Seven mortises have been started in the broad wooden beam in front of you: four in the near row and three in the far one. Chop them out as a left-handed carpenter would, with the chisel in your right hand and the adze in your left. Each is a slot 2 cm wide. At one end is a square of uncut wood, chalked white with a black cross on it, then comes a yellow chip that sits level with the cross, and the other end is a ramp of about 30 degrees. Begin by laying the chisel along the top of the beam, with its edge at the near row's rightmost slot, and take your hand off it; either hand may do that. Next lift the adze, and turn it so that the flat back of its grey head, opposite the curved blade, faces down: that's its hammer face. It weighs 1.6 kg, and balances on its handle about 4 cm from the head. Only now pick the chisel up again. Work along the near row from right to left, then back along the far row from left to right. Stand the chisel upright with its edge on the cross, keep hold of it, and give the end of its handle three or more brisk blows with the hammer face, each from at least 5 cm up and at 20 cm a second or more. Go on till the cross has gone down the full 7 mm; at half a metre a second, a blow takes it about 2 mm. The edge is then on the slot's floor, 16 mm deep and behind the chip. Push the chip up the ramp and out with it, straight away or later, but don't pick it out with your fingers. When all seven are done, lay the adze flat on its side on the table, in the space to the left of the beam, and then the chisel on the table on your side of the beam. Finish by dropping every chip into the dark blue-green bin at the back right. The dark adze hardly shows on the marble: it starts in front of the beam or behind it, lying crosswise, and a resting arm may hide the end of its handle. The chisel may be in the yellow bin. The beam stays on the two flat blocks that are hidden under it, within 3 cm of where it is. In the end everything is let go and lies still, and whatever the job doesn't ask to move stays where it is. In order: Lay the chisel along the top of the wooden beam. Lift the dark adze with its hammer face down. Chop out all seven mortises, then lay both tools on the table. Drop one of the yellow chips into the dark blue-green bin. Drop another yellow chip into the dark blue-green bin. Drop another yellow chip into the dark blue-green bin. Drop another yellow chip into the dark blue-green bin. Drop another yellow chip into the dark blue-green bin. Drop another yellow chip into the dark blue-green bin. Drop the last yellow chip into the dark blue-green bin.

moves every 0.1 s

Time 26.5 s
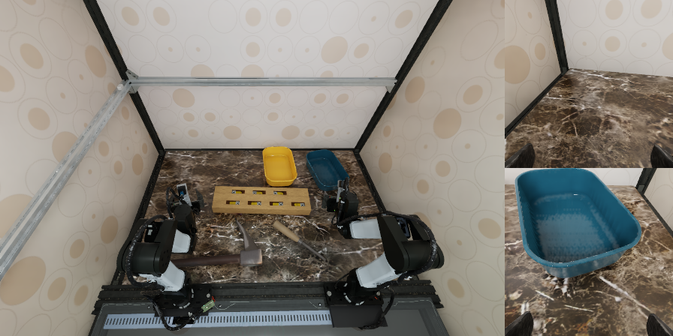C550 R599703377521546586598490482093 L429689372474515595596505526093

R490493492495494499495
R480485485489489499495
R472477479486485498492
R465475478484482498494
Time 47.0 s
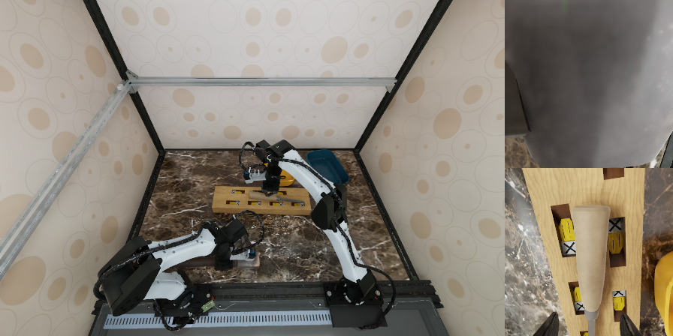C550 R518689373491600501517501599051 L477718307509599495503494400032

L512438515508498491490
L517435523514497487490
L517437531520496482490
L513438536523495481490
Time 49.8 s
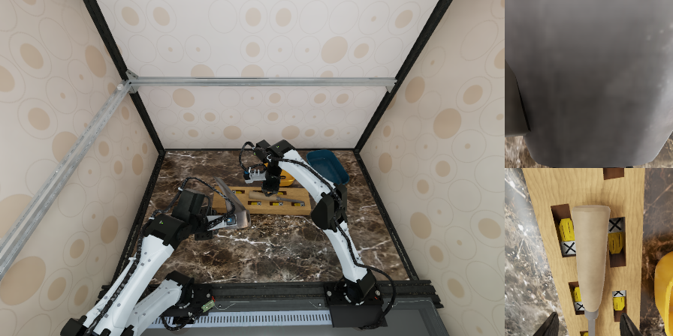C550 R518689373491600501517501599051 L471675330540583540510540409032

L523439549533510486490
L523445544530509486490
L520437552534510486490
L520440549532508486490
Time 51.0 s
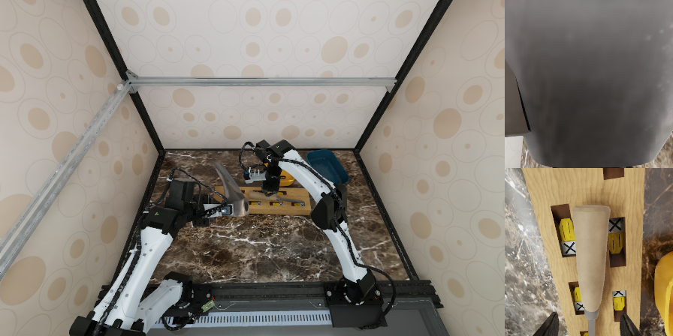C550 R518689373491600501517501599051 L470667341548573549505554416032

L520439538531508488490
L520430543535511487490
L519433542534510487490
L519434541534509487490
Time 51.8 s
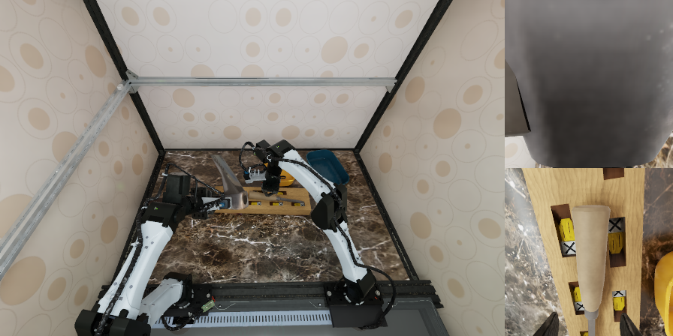C550 R518689373491600501517501599051 L470663347551568553504560420032

L519432534534509489490
L520435529532510489490
L518426537536512488490
L518427537536511488490
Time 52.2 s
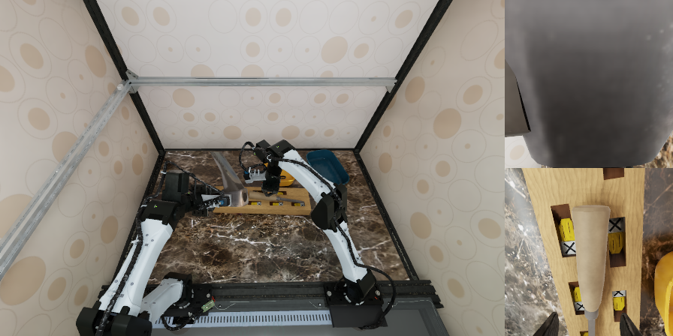C550 R518689373491600501517501599051 L470661349553565555504562422032

L517430535536510489490
L514425539539511490490
L514430534536511491490
L514433532534510491490
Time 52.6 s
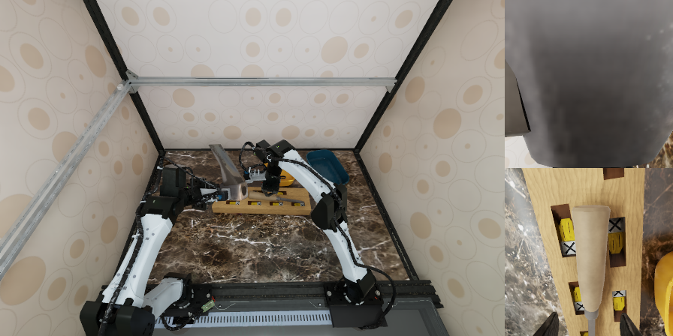C550 R518689373491600501517501599051 L470657354556560557504567426032

L512426537538510491490
L513429532536511491490
L513431529535510492490
L512423534539511492490
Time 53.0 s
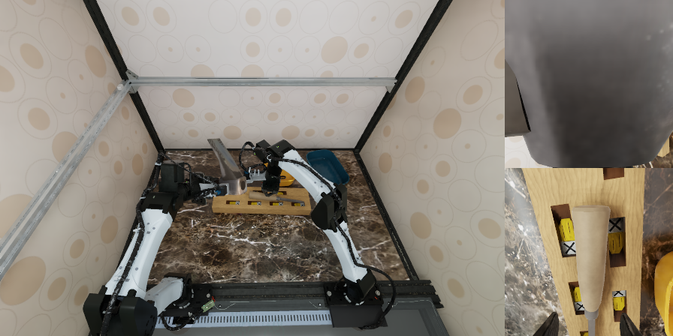C550 R518689373491600501517501599051 L470654358558555560504571430032

L513426529537511492490
L513429527536510493490
L511423532540511493490
L511426527538511493490
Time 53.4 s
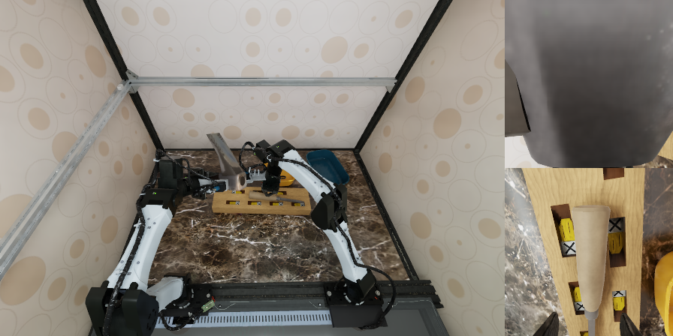C550 R518689373491600501517501599051 L470651362560552561504574433032

L512429525537510493490
L510421529540510494490
L511424524538511494490
L511426522537510494490
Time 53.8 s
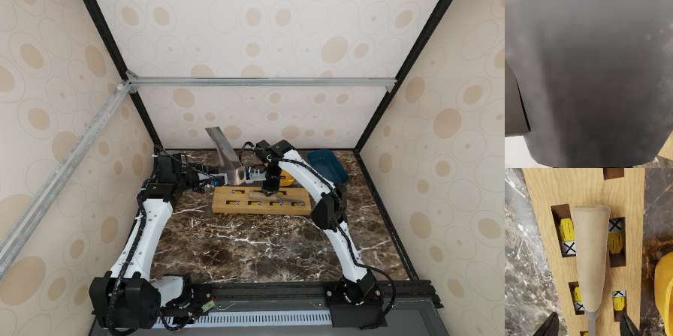C550 R518689373491600501517501599051 L470648367562547563504578437032

L508420527541510495490
L509424522539510495490
L509426519538510495490
L507419523542510496490
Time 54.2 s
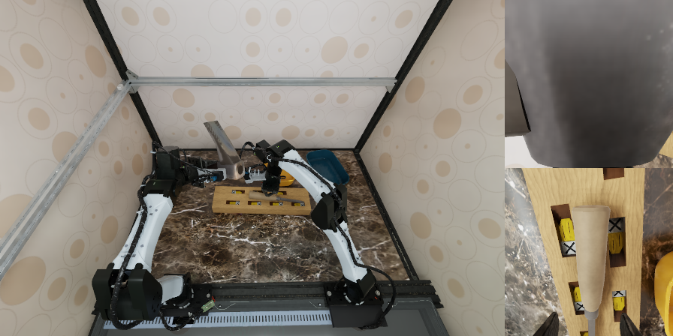C550 R518689373491600501517501599051 L469645372563542565505581442032

L508422519539510496490
L509424517538510497490
L509429510537509497490
L507422516540509497490
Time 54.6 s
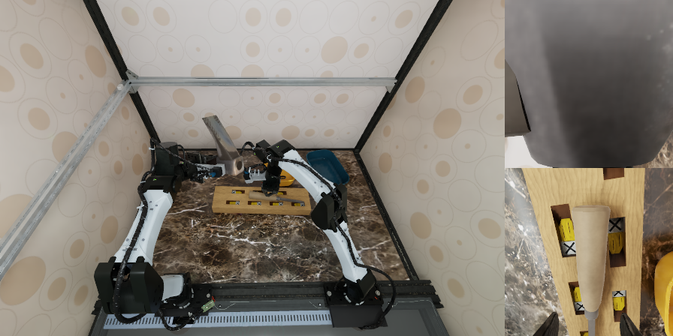C550 R518689373491600501517501599051 L469642375564538566505584446032

L507424515539509497490
L507426514538508498490
L503419519542508498490
L504421514540508498490
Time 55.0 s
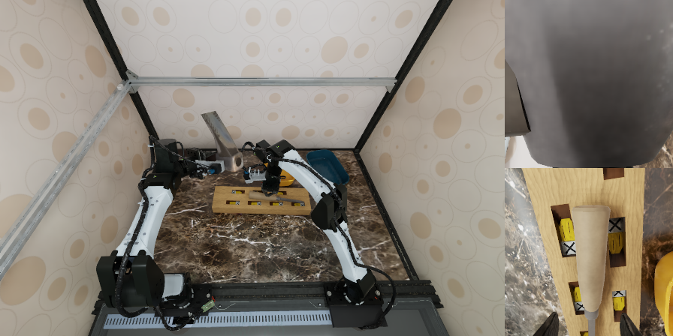C550 R518689373491600501517501599051 L468640379565535567505586449032

L505422512539508498490
L506427506537507499490
L504420511541507500490
L505422511540507500490
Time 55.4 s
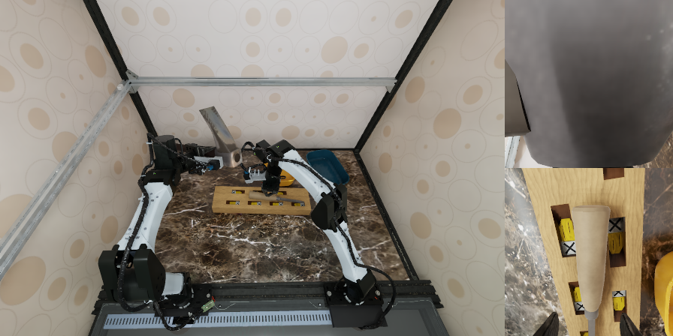C550 R518689373491600501517501599051 L467637383566531568506589454032

L504424509539507500490
L504428504537506500490
L501421510541506500490
L503422509540506500490
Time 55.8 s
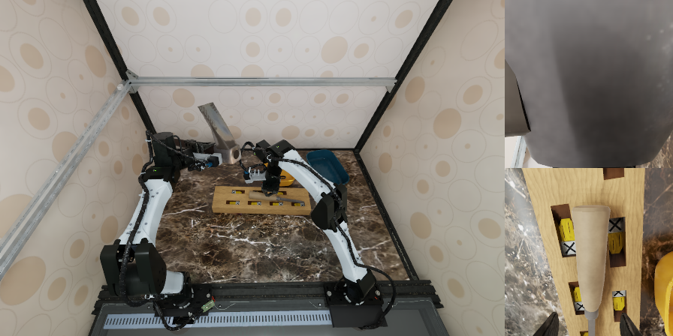C550 R518689373491600501517501599051 L466635386567528569505591458032

L503423507540506500490
L504426501537505501490
L500419507541505501490
L501420506540505501490
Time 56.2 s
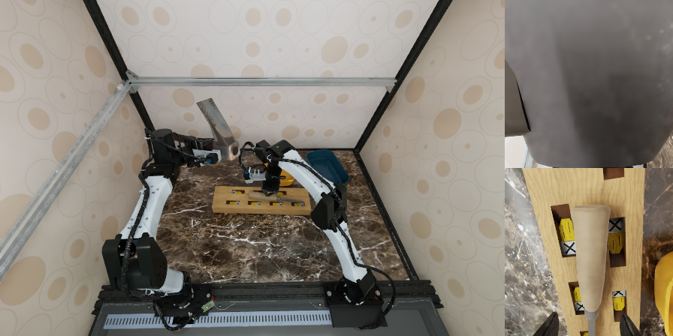C550 R518689373491600501517501599051 L466632389567524570505593463032

L501423505539504501490
L502428499537504501490
L498421505540503502490
L499422505539503502490
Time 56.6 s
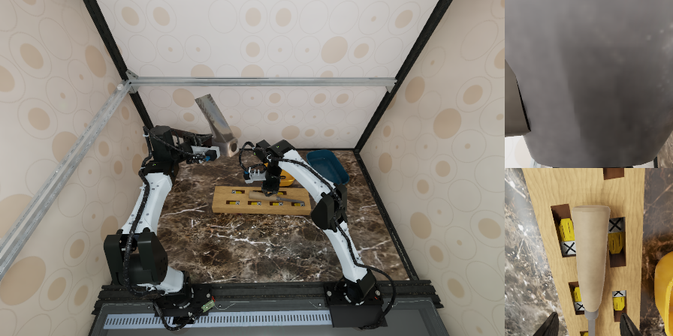C550 R518689373491600501517501599051 L465630392567521571506594467032

L499423503539503502490
L501427497537502502490
L497420504540501503490
L498421503540501503490
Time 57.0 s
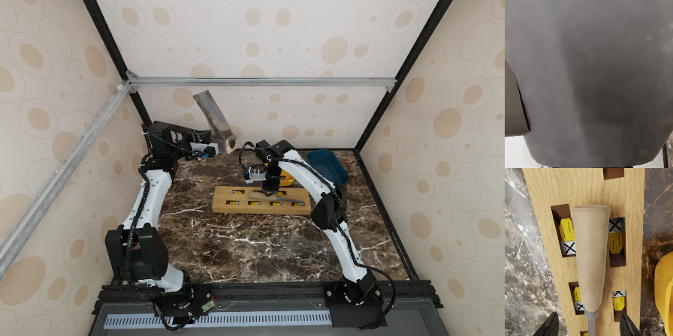C550 R518689373491600501517501599051 L463628395567519572505595470032

L498422501539501503490
L499426495538501503490
L495420502540500503490
L496420502540500503490
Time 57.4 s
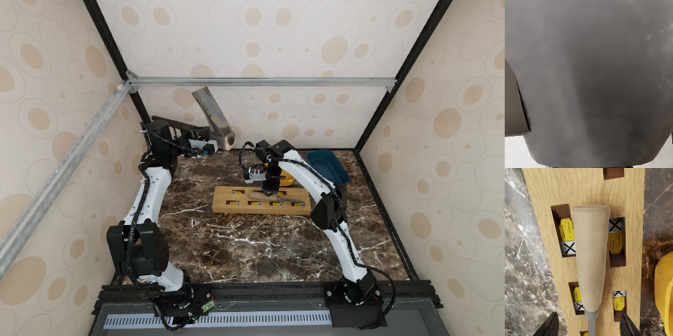C550 R518689373491600501517501599051 L462626398566516573505597475032

L497421500539500503490
L498425494537500503490
L500427490536500502490
L502428490535501502490
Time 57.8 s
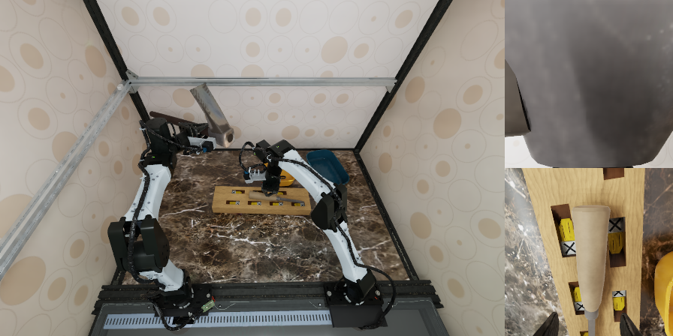C550 R518689373491600501517501599051 L461625400566514574504597478032

L502429490535501502490
L501431490534501502490
L501435490532501502490
L501440490530500502490
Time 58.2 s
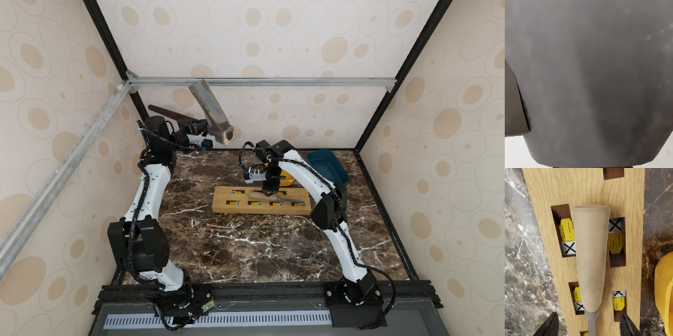C550 R518689373491600501517501599051 L461619400567508574504599486032

L500447491527500502490
L499454492524499502490
L499459493521498502490
L498463493519498502490
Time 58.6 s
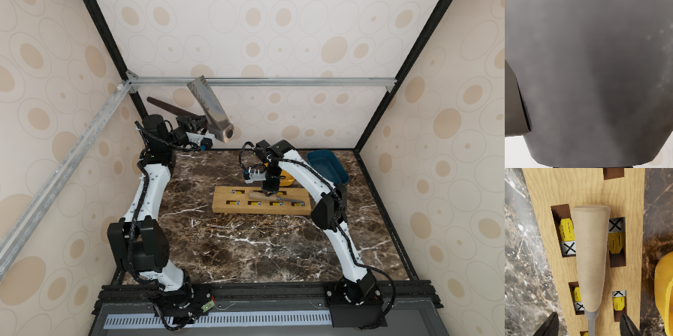C550 R518689373491600501517501599051 L462615400568503573504600492032

L498467494517497501490
L498470496517498501490
L498473498516498501490
L498477500514498501490
